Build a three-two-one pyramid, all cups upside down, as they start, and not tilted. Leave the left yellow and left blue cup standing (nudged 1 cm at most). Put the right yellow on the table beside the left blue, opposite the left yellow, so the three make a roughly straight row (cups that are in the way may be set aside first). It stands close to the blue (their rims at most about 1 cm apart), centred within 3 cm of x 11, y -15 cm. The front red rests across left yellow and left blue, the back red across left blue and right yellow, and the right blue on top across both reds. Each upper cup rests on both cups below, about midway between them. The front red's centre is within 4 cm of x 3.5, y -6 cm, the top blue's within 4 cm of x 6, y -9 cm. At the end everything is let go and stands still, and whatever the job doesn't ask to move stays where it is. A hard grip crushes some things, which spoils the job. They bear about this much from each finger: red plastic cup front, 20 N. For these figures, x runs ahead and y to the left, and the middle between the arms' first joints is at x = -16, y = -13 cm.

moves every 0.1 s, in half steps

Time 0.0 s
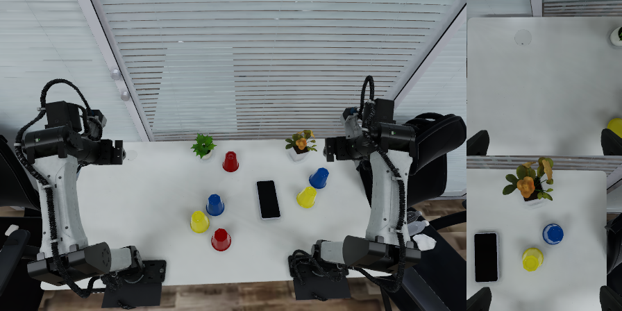C556 R587653361499588548600498505094 L411653355503587549600496502094

R499510498500500500495
R495520495500500500495
R489550487500500500495
R485564481502502501495
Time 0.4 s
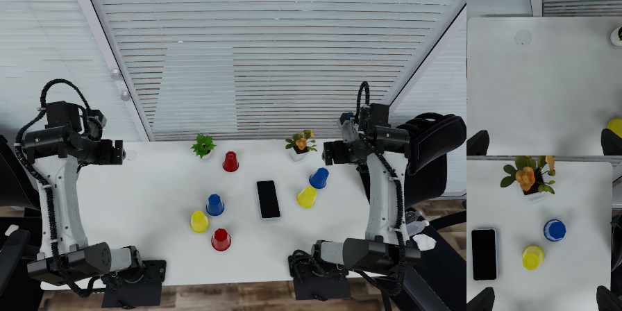C556 R586658360499589545600499505089 L411653355503587549600496502094

R478590475504504499495
R475604478504506499495
R476618481504508499495
R481618488506512500495
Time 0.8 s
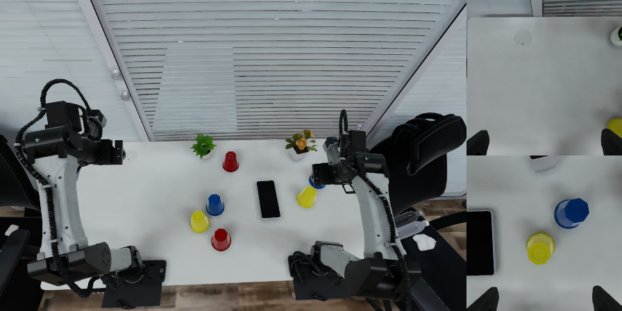C556 R580681352497592539600500507081 L411653355503587549600496502094

R487608496508512500495
R489596501511512499500
R495572509513510499500
R498558514513508499500
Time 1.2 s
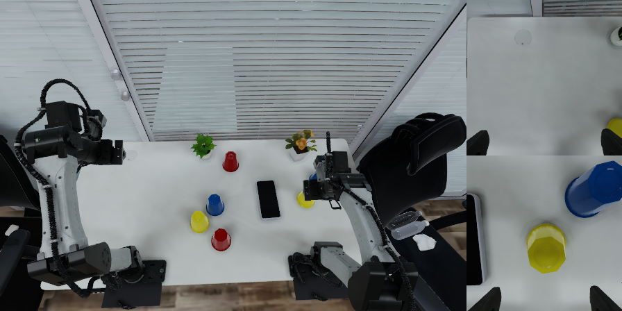C556 R578698348498593537600501504077 L411653355503587549600496502094

R501534517513508498500
R501520517513506498500
R502504515511506499500
R503496511509506498500
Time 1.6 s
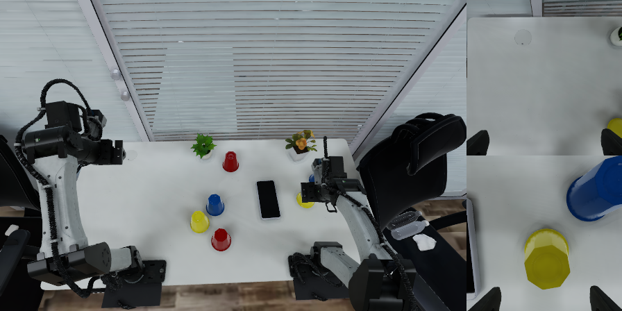C556 R578704349498592540600501503077 L411653355503587549600496502094

R504494507507504498500
R503496503505504497500
R504498501
R502498499
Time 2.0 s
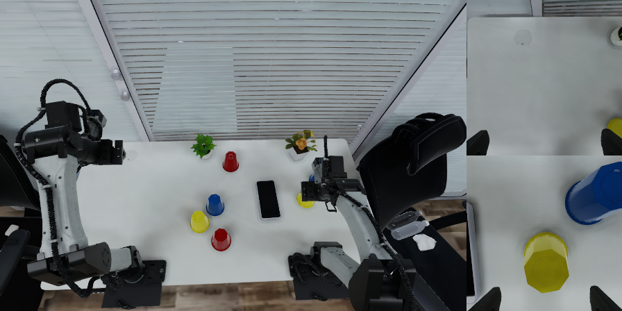C556 R578703351499591542600500502077 L411653355503587549600496502094

hold
R503498497
R502498499
hold
R502498499
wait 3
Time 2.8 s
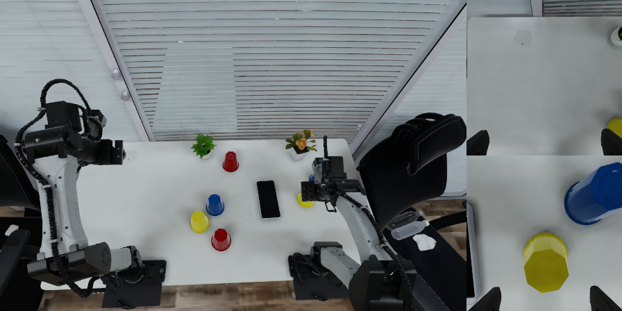C556 R578703350499591542600500502077 L411653355503587549600496502094

hold
hold
hold
hold
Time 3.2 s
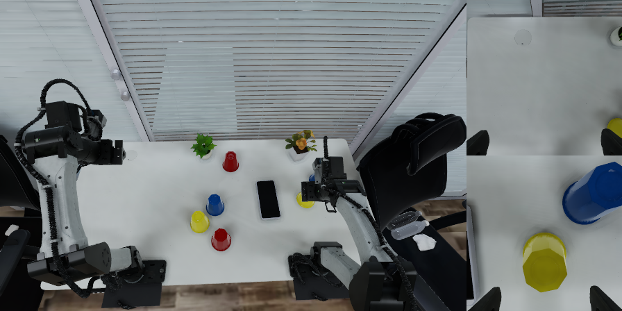C556 R578703350500590543600499501077 L411653355503587549600496502094

R500508506
R500516515
R499540516
R499560516
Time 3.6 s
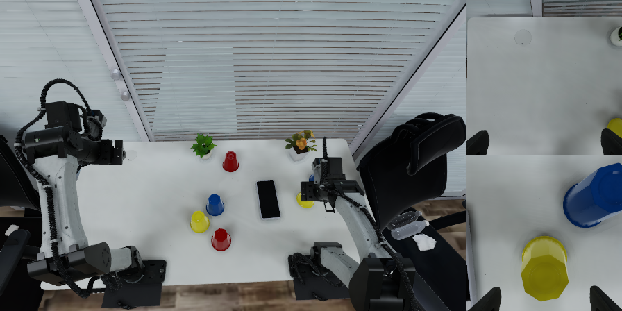C556 R578707351500590543600499501077 L411653355503587549600496502094

R499566512498500501495
R500558515502500501495
R499536518504500501495
R499524516506498502495
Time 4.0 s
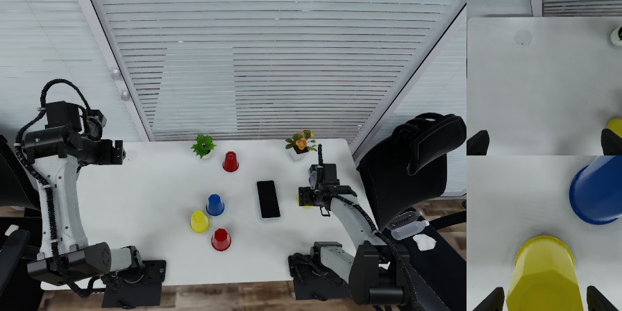C556 R578716351500591541600499501071 L411653355503587549600496502094

R500510515504498501495
R499506510502498501495
R498504506500498500495
R499506502498498501495
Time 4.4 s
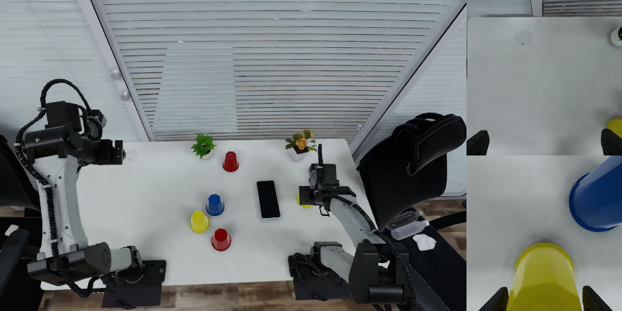C556 R578716353500590544600499500065 L411653355503587549600496502094

R500506500498500501495
R500506500496498501495
R500506500496498501495
R500506500496498501495
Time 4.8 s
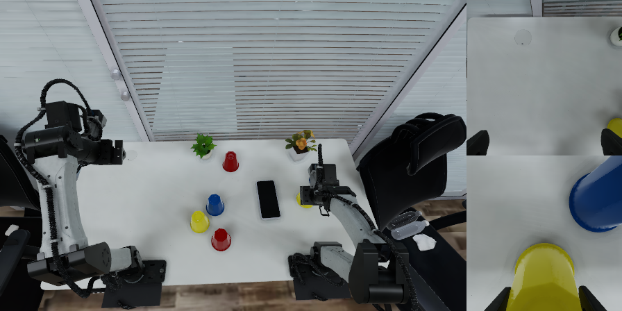C556 R578716353500590544600499500057 L411653355503587549600496502094

R500506500498498501495
R500506500
R498504499
R496504499
R498504499
R498500499498498501495
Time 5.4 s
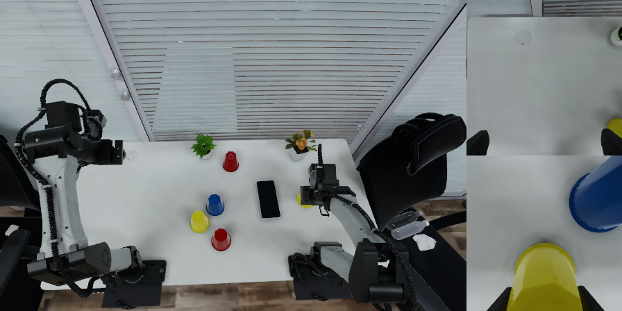C556 R578716353500590544600499500055 L411653355503587549600496502094

R498496499498498501495
R494486500498498501495
R492474500498498501508
R464452502498492501500
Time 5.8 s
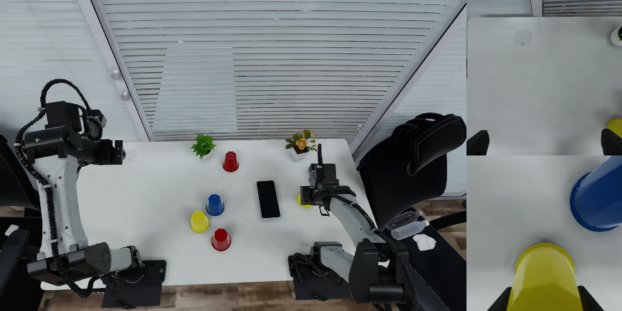C556 R577715353500590543600499501054 L411653355503587549600496502094

R436432505498488501500
R396428508500474500500
R374436503498468499500
R359458499494460498500
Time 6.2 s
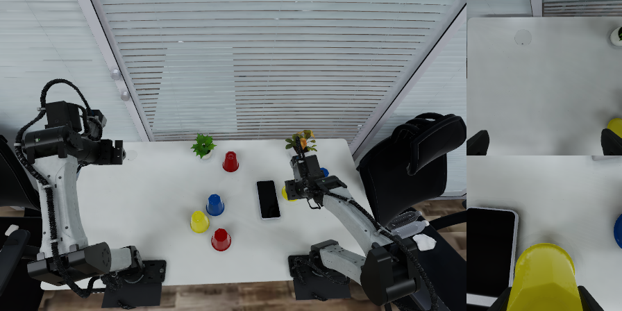C556 R561706355492589545598500518054 L411653355503587549600496502094

R356474502492456498500
R355480506493454496500
R352482509497450497500
R346484514499450498500
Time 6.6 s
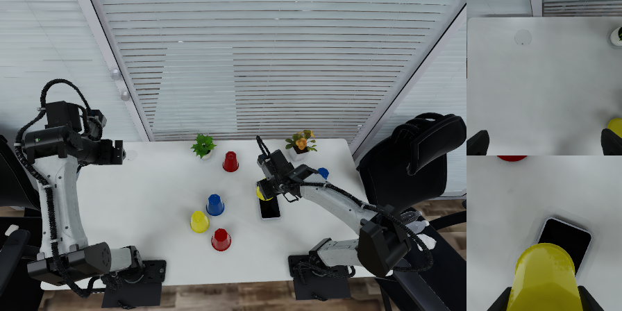C556 R533704355480591537588500548054 L411653355503587549600496502094

R342488515500448500500
R348496517502452501500
R354502516503458503500
R384516513503470505500
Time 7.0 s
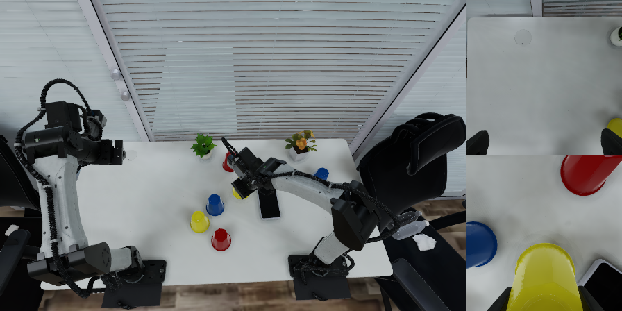C556 R511705357475591532575498566054 L411653355503587549600496502094

R405524512503480505500
R439524510501488504500
R455518510503492505500
R470504510502496507500
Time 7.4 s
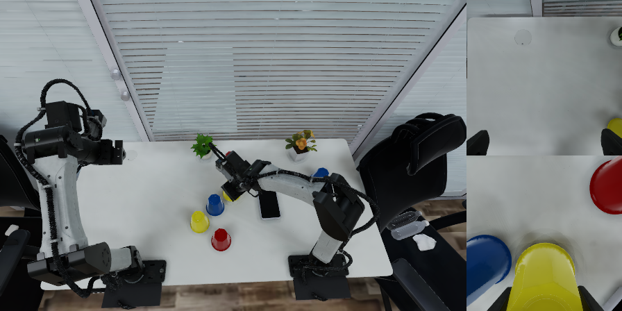C556 R503710357473591530572498570054 L411653355503587549600496502094

R476496510502496507500
R482498505
R484500504
R487500502
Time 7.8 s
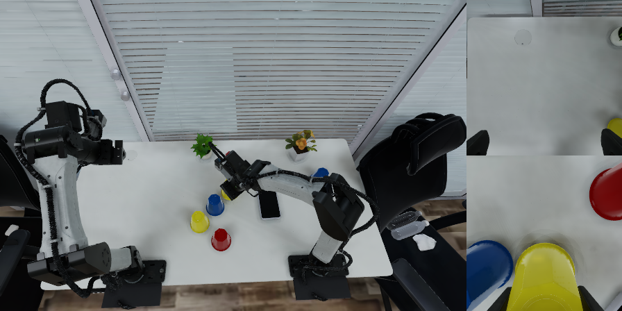C556 R502710358472591531572498570054 L411653355503587549600496502094

R487502502
R487502502
R487502502
R487502502
R487502501
R487502501
R487502501
R487502501
R487502501
R489500503
R489496503
R491492504
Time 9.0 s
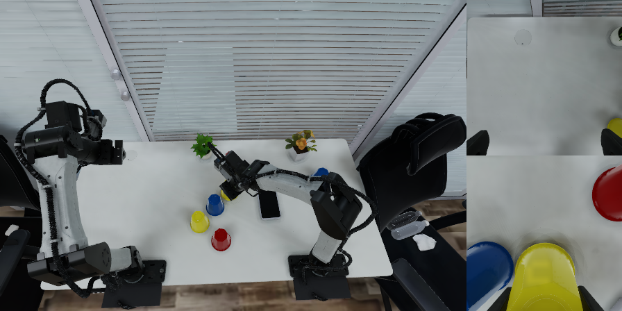C556 R502711358472591530571499570054 L411653355503587549600496502094

R491492502
R493494502
R493494502
R493494502
R493494502
R493494502
R493494502
R496496501
hold
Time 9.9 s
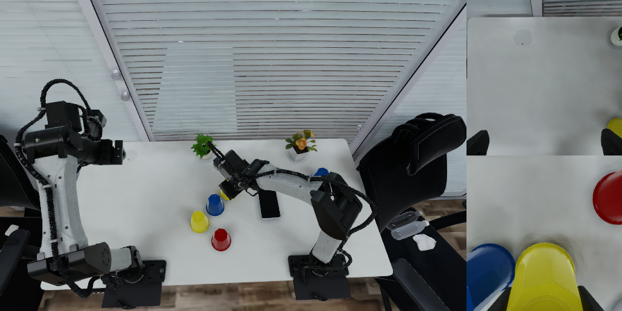C556 R501710358471591530571499570054 L411653355503587549600496502094

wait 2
R500504500
R501508498
R502516499
R505526495
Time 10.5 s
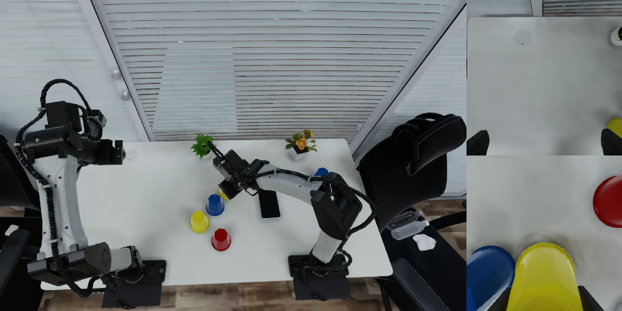C556 R500710359469590531571500571054 L411653355503587549600496502094

R508534494
R511540491
R513536489497500495500
R513530489
